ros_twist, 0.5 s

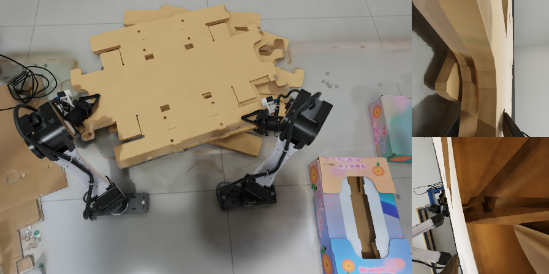R 282 -253 45, 33 85 -41, -17 -37 -91, 42. L 405 321 44, 79 -54 -28, 15 -29 95, 37. Camera -146 -32 1007, 36 -6 -93, -7 -100 4

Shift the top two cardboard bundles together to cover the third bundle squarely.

right_twist: {linear: {x: 0.001, y: 0.000, z: 0.008}, angular: {x: 0.00, y: -0.01, z: 0.00}}
right_gripper: {position: 0.033}
left_twist: {linear: {x: 0.000, y: 0.001, z: 0.011}, angular: {x: 0.00, y: -0.02, z: -0.01}}
left_gripper: {position: 0.027}
